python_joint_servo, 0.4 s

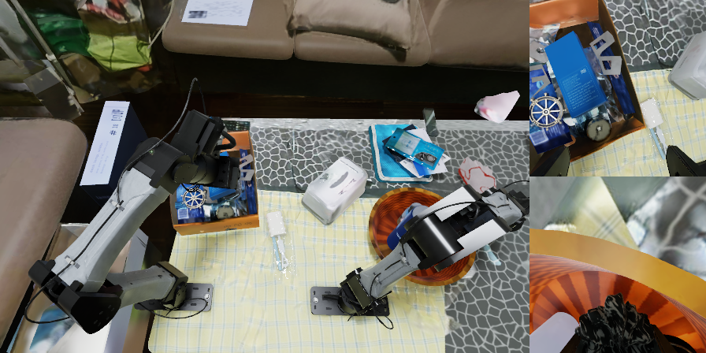R joints -63 104 68 -51 -19 -16, 197 -497 45, 30 11 -95, -68 -68 -29, 45. L joints -32 67 79 -71 -2 -23, 231 94 261, 46 -24 -86, -19 -97 17, 75. Camera -162 -22 899, 52 2 -86, 3 -100 -1
right.servo_j([-1.097, 1.810, 1.184, -0.895, -0.323, -0.284])
right.gripper.move(0.045)
left.servo_j([-0.556, 1.166, 1.372, -1.237, -0.037, -0.398])
left.gripper.move(0.075)

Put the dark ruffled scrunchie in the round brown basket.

right.servo_j([-1.086, 1.852, 1.187, -0.888, -0.320, -0.282])
right.gripper.move(0.024)
left.servo_j([-0.763, 1.185, 1.301, -1.131, -0.125, -0.585])
left.gripper.move(0.070)
